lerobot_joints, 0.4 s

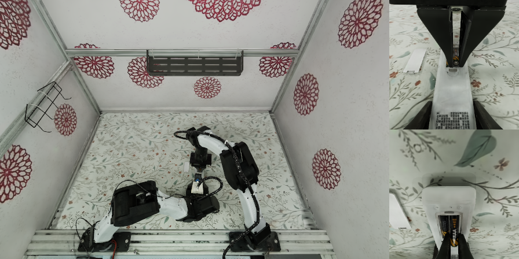R joints 31 125 96 -71 -7 36, 315 -90 34, -17 2 -99, -9 -100 0, 9. L joints -75 125 63 6 -58 -52, 246 -80 14, 90 -8 -44, -9 -100 1, 49. Camera -127 -62 887, 64 0 -77, 0 -100 0
{"right_j1.pos": 31.3, "right_j2.pos": 125.4, "right_j3.pos": 96.4, "right_j4.pos": -71.0, "right_j5.pos": -7.0, "right_j6.pos": 36.4, "right_grip.pos": 10, "left_j1.pos": -75.1, "left_j2.pos": 125.5, "left_j3.pos": 63.5, "left_j4.pos": 6.1, "left_j5.pos": -58.0, "left_j6.pos": -52.2, "left_grip.pos": 53}

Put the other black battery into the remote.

{"right_j1.pos": 31.6, "right_j2.pos": 123.1, "right_j3.pos": 92.8, "right_j4.pos": -62.7, "right_j5.pos": -2.3, "right_j6.pos": 37.2, "right_grip.pos": 4, "left_j1.pos": -75.0, "left_j2.pos": 125.2, "left_j3.pos": 63.3, "left_j4.pos": 6.2, "left_j5.pos": -57.6, "left_j6.pos": -51.8, "left_grip.pos": 6}
